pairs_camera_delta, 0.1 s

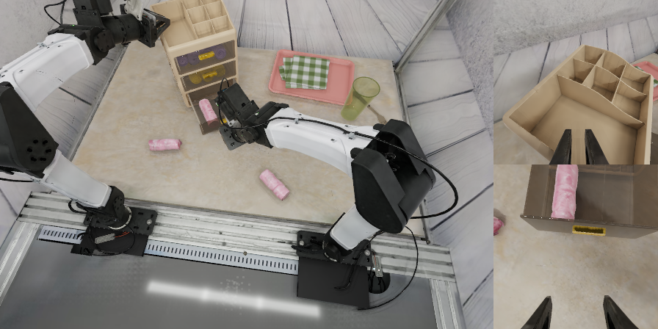R -36 -92 702, -27 -7 96, 86 -46 21, 51. L -225 -387 644, 55 -53 64, 80 55 -23, 13. Camera 708, 0 -42 -91

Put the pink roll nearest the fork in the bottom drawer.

R: position x=+47 y=+45 z=-16 rotation rx=+1.1 ry=-2.8 rz=-4.1 grip=+6 | L: position x=-2 y=+8 z=+16 rotation rx=-2.9 ry=-0.6 rz=-0.3 grip=-1
